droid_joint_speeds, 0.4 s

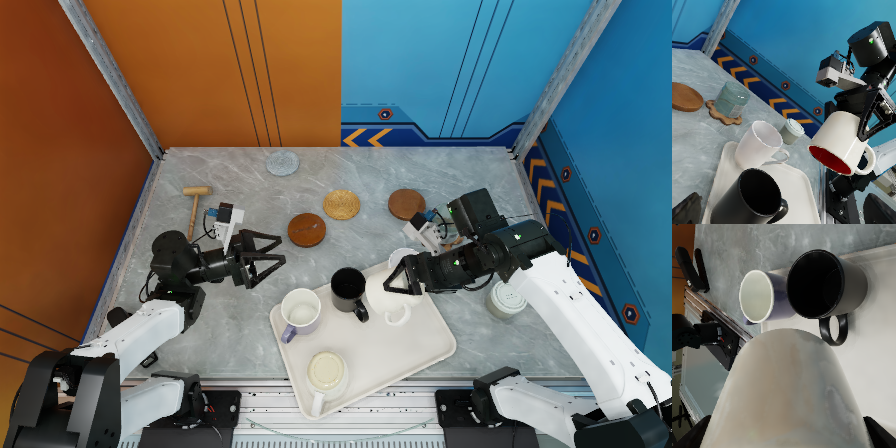R joints 20 68 65 -68 -40 11, 183 -122 223, 2 68 -73, 29 -70 -65, 81. L joints -6 70 22 47 68 -35, 256 119 229, 27 -96 0, -78 -22 58, 92. Camera -90 1 847, 55 0 -84, 0 -100 0

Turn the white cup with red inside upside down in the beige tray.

[0.24, 0.11, 0.13, -0.25, 0.57, -0.21, 0.57, 0.00, 0.00, 0.00, -0.01, 0.00, 0.00, 0.00]
